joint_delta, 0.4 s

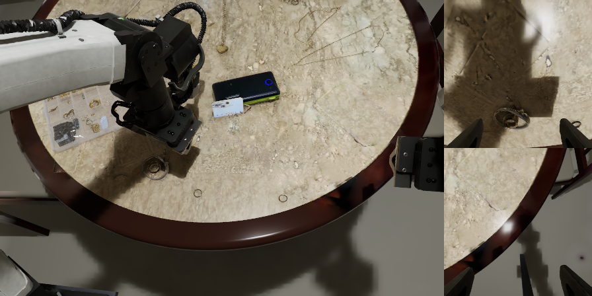R joints 14 63 44 -42 7 12, 262 -266 123, 48 -1 -88, 0 -100 1, 89. L joints -28 109 77 -58 -2 -6, 308 155 54, 1 2 -100, -37 -93 -3, 77. Camera 42 -13 568, 44 11 -89, 10 -99 -7

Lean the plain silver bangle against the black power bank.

R500500500500500500501 L509549544372508588501
